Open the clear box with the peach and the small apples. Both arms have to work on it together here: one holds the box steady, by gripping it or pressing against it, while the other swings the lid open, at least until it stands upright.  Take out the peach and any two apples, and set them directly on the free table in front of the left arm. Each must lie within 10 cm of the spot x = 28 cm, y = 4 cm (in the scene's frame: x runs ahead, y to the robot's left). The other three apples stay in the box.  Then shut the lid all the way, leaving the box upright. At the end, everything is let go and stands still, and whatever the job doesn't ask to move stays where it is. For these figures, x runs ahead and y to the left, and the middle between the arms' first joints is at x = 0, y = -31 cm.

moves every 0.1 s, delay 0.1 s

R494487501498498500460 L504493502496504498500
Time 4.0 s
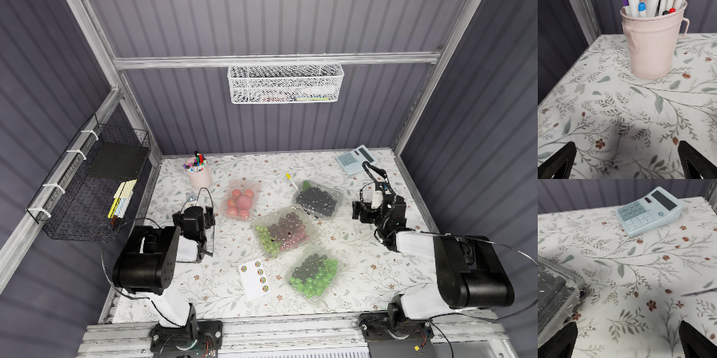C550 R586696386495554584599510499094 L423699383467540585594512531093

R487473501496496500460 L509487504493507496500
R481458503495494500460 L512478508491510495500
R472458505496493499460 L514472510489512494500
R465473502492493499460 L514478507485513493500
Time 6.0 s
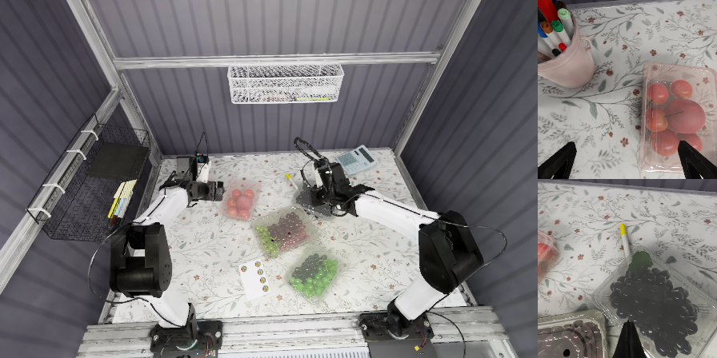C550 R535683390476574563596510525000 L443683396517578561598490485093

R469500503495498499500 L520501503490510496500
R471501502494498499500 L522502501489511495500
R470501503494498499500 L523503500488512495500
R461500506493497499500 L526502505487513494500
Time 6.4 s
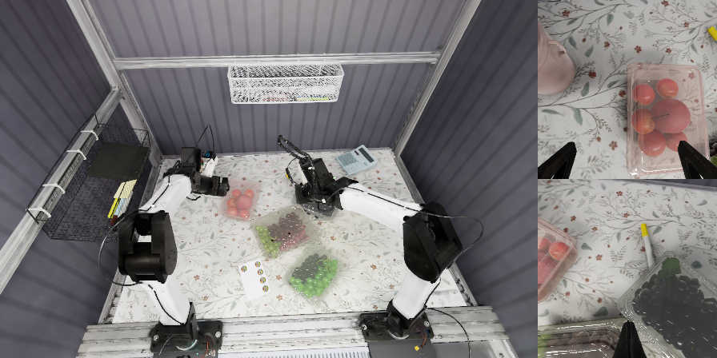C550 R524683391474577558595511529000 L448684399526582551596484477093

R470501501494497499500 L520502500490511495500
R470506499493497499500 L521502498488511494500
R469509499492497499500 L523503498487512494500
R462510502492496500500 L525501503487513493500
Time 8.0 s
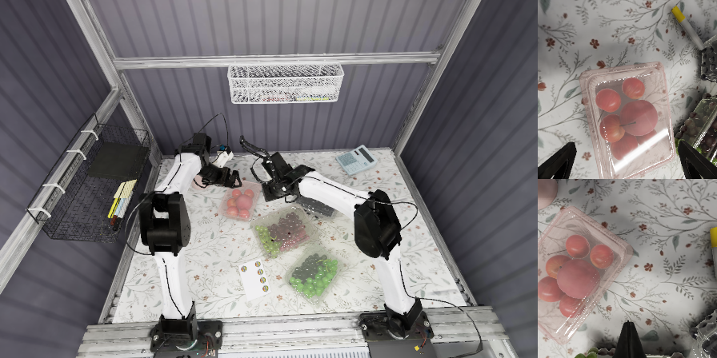C550 R496689394470585544592513538000 L460685403543586527587468464093

R494505497
R496503498
R496502499
R496502499
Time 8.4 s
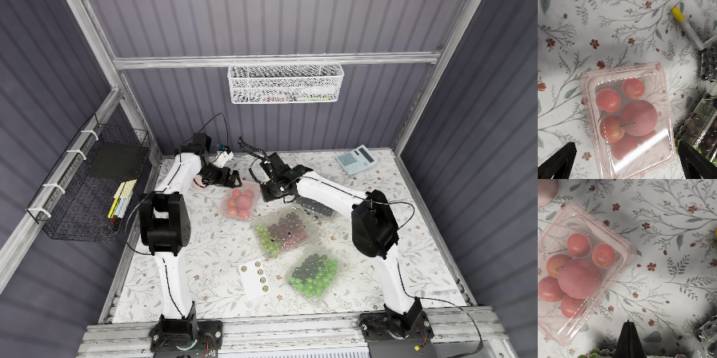C550 R495690394470585543591513538000 L460685403543586527587468464093

R497503499
R498503498
R498501499
hold
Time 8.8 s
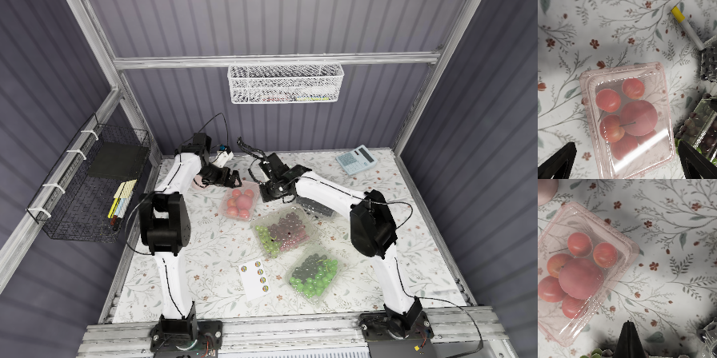C550 R494691393470586542592514538000 L460685403543586527587468464093

hold
hold
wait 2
R499515504 L500511502
R497529507 L500522504500501501500
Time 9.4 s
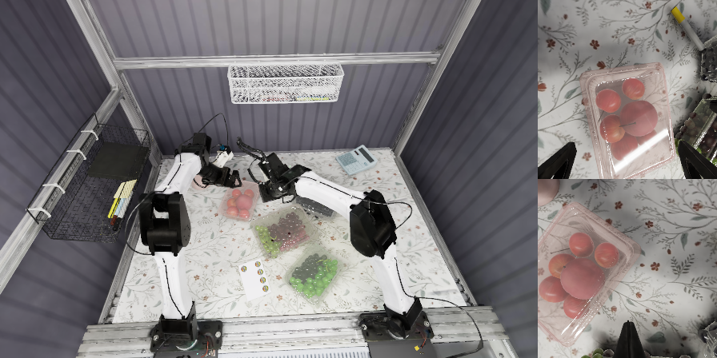C550 R494691393470586542591514538000 L460685403543586528587468463093

R496539509 L500530504
R498537508 L499532501
R499532506 L500528498
R498523506 L501521498
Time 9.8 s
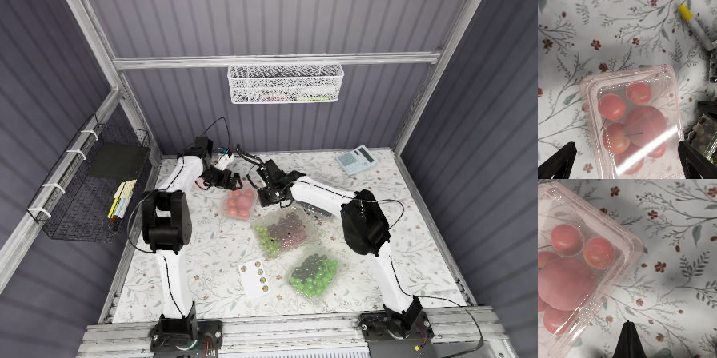C550 R493701394471587540592513538000 L460691405543586528587468463093

R497519505 L502517498
R498515505 L502513498
R497513504 L503512496
R495510504 L504512495
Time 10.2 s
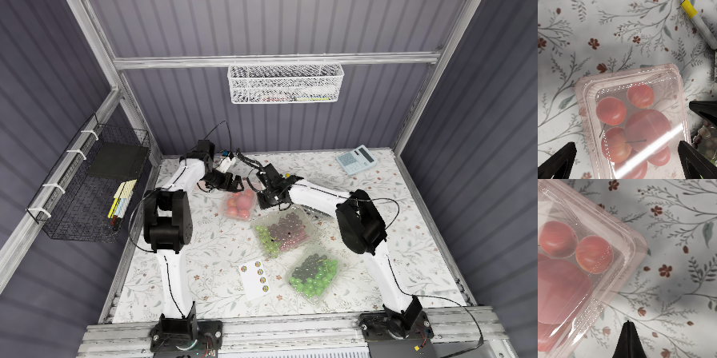C550 R491706396470586541591514538000 L461693405543585529587469462093

R496507503 L503512494
R493502504 L503510494
R491497505 L502509495
R490495505 L501509495
